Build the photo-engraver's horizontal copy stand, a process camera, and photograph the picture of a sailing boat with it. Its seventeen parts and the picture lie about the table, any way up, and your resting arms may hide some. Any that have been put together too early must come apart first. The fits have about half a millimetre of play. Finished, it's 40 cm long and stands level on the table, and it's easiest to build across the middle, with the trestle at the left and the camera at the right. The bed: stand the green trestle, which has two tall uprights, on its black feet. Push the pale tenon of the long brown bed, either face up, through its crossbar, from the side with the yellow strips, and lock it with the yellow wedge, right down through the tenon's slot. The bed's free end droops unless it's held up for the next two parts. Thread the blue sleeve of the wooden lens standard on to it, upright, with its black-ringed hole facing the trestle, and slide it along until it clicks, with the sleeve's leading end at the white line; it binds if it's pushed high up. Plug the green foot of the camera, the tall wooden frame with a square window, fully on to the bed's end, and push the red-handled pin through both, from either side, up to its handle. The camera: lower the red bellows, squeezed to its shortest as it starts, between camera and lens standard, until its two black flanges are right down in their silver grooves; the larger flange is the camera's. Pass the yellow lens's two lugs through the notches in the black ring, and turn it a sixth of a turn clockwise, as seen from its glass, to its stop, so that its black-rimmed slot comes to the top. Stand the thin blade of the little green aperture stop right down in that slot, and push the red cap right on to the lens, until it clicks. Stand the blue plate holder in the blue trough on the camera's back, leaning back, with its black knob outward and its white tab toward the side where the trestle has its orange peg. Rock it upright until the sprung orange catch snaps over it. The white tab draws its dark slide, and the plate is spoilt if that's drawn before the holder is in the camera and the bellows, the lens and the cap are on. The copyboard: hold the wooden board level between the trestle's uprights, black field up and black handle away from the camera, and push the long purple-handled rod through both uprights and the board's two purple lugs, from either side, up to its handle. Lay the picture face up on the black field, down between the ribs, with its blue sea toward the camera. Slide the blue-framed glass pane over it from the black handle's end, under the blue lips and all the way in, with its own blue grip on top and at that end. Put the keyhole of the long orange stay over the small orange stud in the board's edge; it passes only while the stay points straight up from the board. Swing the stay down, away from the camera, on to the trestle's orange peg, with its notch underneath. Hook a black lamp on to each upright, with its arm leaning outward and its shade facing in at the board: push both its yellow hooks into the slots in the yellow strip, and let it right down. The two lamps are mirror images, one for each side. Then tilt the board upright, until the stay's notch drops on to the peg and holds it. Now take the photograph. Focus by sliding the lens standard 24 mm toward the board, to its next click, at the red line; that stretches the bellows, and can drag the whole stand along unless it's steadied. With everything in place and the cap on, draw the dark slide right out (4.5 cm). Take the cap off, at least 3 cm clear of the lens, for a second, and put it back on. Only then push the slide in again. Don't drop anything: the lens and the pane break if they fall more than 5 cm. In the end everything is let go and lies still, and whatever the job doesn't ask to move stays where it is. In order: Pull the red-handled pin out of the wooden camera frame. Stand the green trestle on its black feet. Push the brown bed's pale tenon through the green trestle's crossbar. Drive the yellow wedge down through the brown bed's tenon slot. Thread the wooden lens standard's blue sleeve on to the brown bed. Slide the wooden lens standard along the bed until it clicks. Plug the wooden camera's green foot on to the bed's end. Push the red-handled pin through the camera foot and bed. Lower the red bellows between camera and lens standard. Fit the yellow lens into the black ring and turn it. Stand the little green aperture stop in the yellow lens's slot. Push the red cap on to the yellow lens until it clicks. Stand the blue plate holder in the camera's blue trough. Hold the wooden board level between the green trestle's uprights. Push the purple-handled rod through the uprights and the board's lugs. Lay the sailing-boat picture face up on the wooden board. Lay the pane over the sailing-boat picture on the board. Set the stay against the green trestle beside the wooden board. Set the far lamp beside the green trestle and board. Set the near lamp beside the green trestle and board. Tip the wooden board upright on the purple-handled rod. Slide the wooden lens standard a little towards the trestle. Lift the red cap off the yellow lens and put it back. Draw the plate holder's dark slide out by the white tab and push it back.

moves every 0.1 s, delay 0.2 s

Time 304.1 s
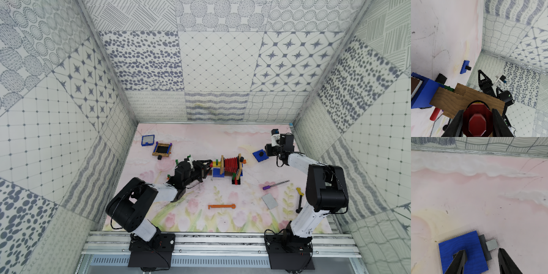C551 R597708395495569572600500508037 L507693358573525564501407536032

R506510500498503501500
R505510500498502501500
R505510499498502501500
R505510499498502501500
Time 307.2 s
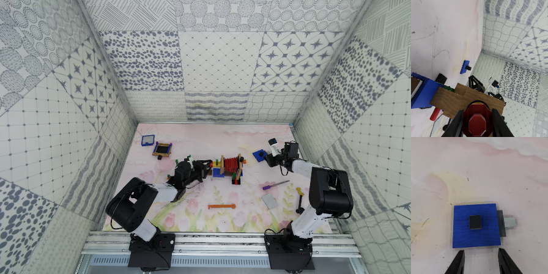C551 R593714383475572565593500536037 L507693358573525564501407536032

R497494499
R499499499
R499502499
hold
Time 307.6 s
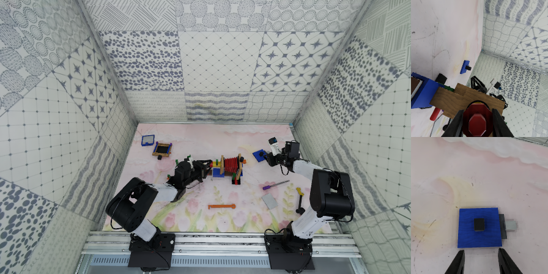C551 R591711383473570566592500538037 L507693358573525564501407536032

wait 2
R498508509
R495514516501500500500
R496514518
R495514521
R494508523504501500500
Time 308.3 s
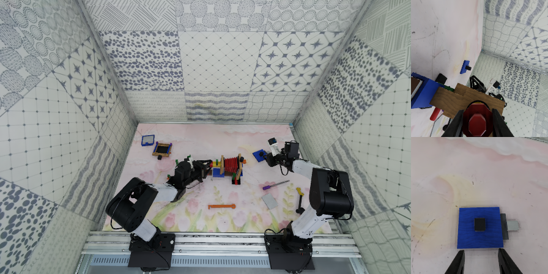C551 R591715384472571564592501539037 L507693358573525564501407536032

R494506524504502500500
R496506520503502500500
R498505517502502499500
R499505516502502499500
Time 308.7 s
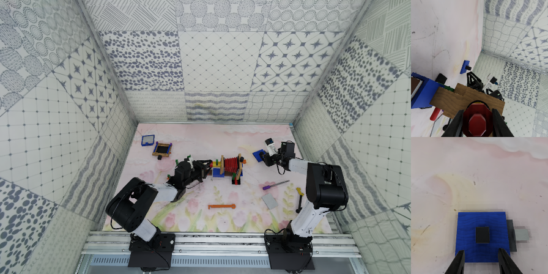C551 R589719387471571564592502540037 L507693358573525564501407536032

R498506515
R497508515
R497508514
R498507514501502499500
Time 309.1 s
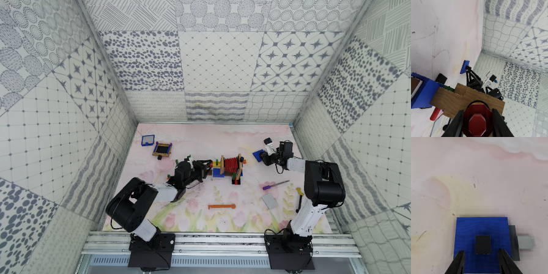C551 R588720389471571564592501540037 L507693358573525564501407536032

R500504513
R501502512
R501501510
R501502509
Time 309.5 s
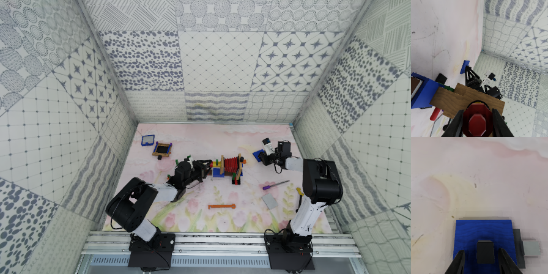C551 R587722390470571564591501541037 L507693358573525564501407536032

R501502509
R501501508
R500500505
R500500502
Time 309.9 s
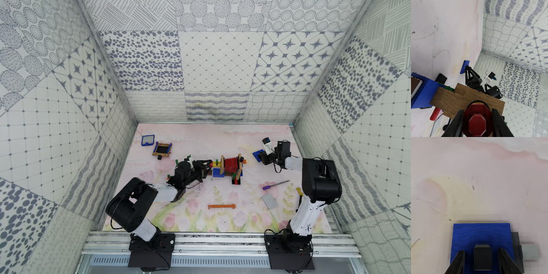C551 R588722392472571565592501539037 L507693358573525564501407536032

hold
hold
R500501499499500500463
R500501499499500500463
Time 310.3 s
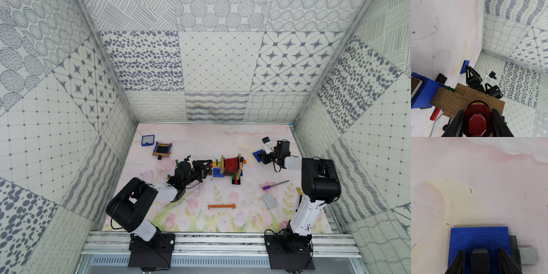C551 R588722392473570566592500538037 L507693358573525564501407536032

R500501499499500500485
R500501499499500500486
R500501499499500500486
hold
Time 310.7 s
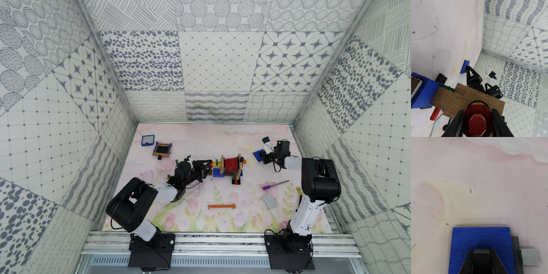C551 R588722392473570566592500538015 L507693358573525564501407536032

hold
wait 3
R498494495497500502490
R497487492494501504490
R490479486489506515490
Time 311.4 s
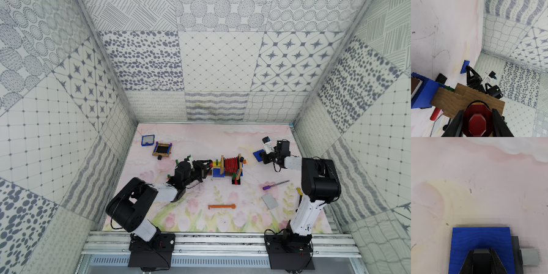C551 R588722392473571565592500538015 L507693358573525564501407536032

R482471480484510525490
R475467476480515535490
R472465475477517540490
R471466474474519541490
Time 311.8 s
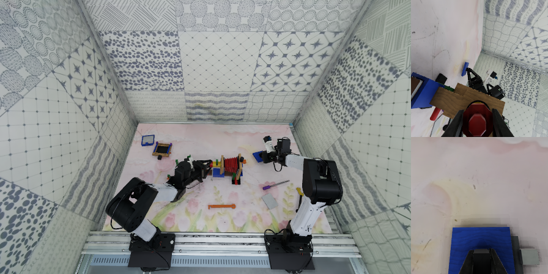C551 R585719388467574558594520528015 L507693358573525564501407536032

R472466472472519542490
R473464471470519541490
R473461471469519540490
R475458471468519538490
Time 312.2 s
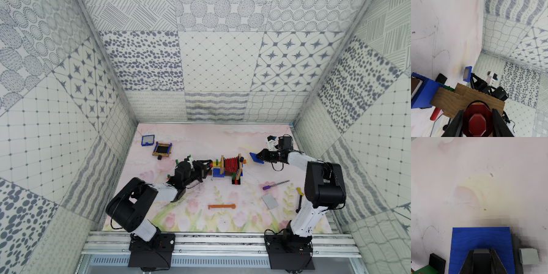C551 R577713381449573546582557499015 L507693358573525564501407536032

R477456471467519537490
R479454470465519537490
R480453470464519536490
R480451470462518535490
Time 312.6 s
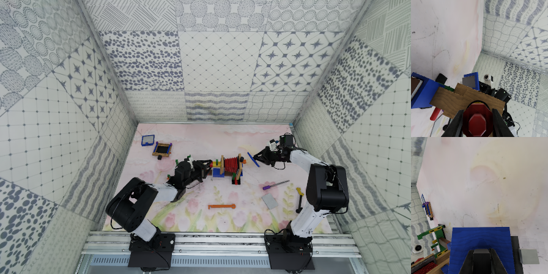C551 R570705374434567535556574463015 L507693358573525564501407536032

R481450470462517534490
R482449470461516533490
R484449470461515532490
R485463470459513528490
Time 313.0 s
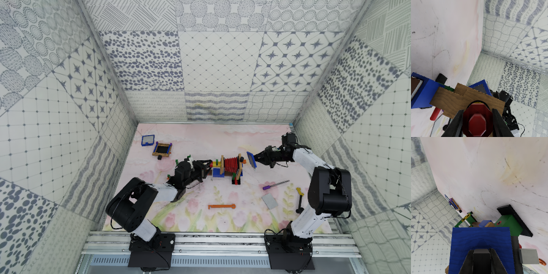C551 R565695367422557526524566429015 L507693358573525564501407536032

R485476471457511526490
R485490473456509523490
R485500475455508521490
R484506482462506517490
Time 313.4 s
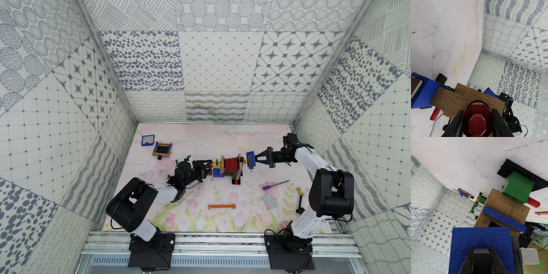C551 R561688360413547517501537407015 L507693358573525564501407536032

R482507486471505514490
R482503488482502510490
R483502488490501508490
R489500492494501507490
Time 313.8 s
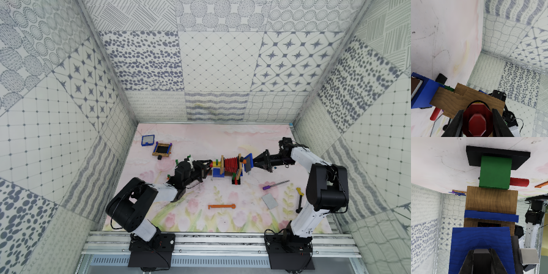C551 R557693356409542508494507400015 L507693358573525564501407536032

R494498493496501506490
R497494495498500506490
R497494494498500505490
R497494494498500505490
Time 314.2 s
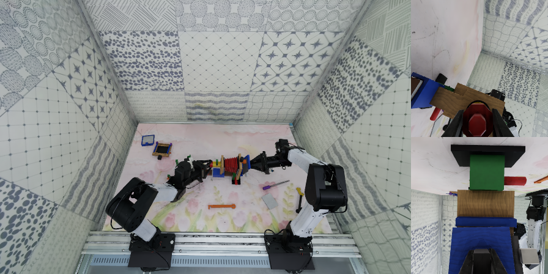C551 R555694356409541508493504400015 L507693358573525564501407536032

R497494494498500505490
R498495494498500504490
R498495496499500503490
R499496497
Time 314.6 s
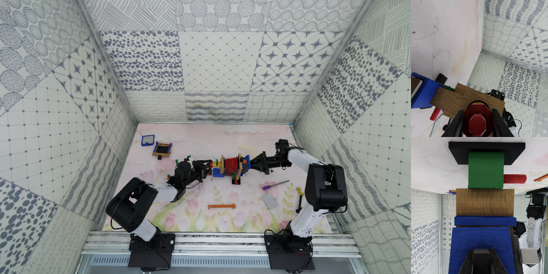C551 R554694355408538507493502400015 L507693358573525564501407536032

R500497498
R500497498
R500497499
R500498499
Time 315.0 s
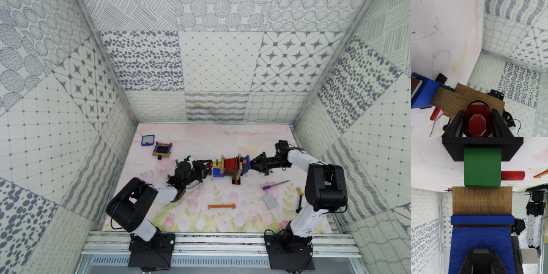C551 R554693355407536507493501400015 L507693358573525564501407536032

hold
hold
hold
hold
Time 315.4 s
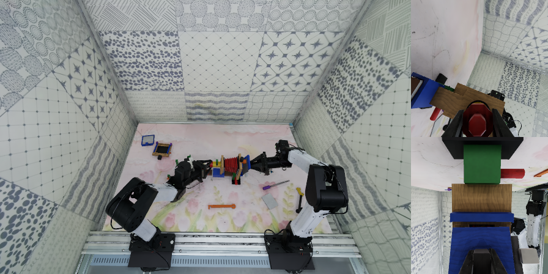C551 R554693354407536507493502400015 L507693358573525564501407536032

R499500497494500501490
R499500495487500501490
R498501497487500501490
R498502501489500501490
R497506504493500501490
R498508504495500501490
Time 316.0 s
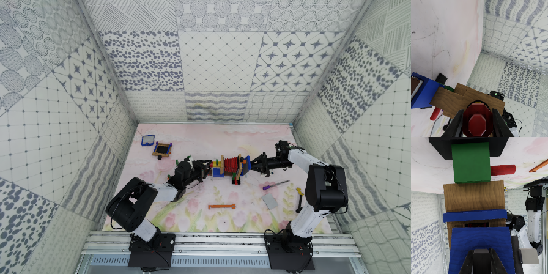C551 R554692353407536504493493400015 L507693358573525564501407536032

R498507505497499500490
R498506505498499498490
R498506507
R499506507
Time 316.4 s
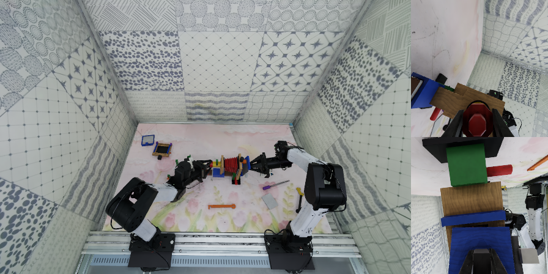C551 R553693353407536503493490401015 L507693358573525564501407536032

R500506509
R500507509498500497490
R500507509499500497490
R500508509500500497490
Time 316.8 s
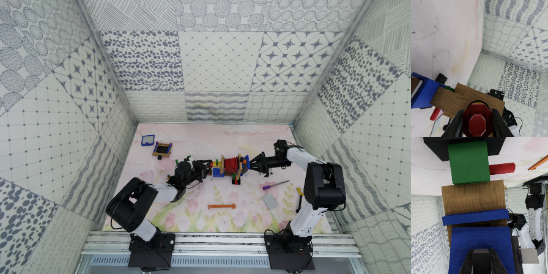C551 R553692354407536503493490401015 L507693358573525564501407536032

R501509509501500497490
R501509509503500497490
R501510508504499497490
R501511507504500496490
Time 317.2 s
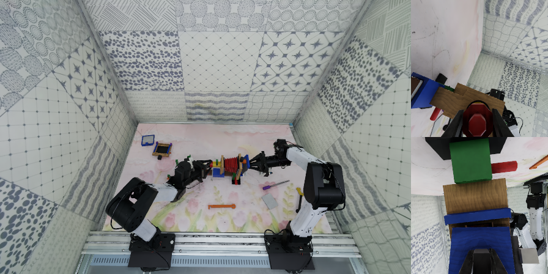C551 R552692354407536503493491401015 L507693358573525564501407536032

R500512505504499495490
R500512504505500494490
R500512502505500495490
R500510501506500495490
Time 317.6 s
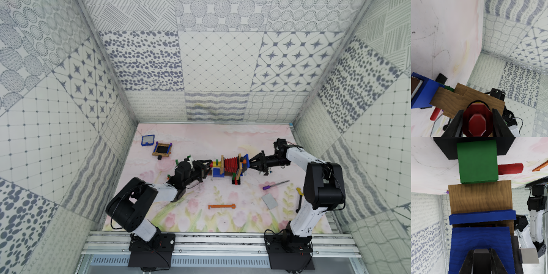C551 R552693355407537504493494400015 L507693358573525564501407536032

R500508501506499495490
R500508500505499494490
R500507499504499495490
R500507498504500495490
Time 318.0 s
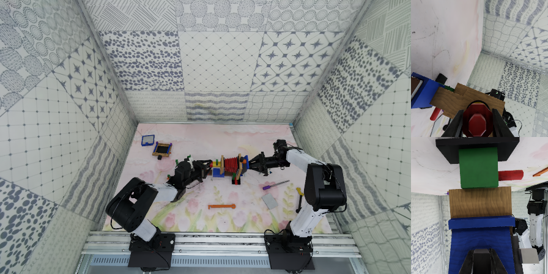C551 R552694355408539506493497400015 L507693358573525564501407536032

R500506500503500496490
R500506501502500496490
R500506502501499497490
R500506502501499497490
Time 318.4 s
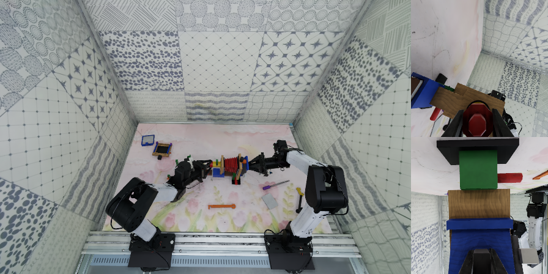C551 R552694354408540507493499400015 L507693358573525564501407536032

R500506502501499497490
R500506502501499497490
R500506502501499497490
R500506502501499497490
R500505501
R500505501
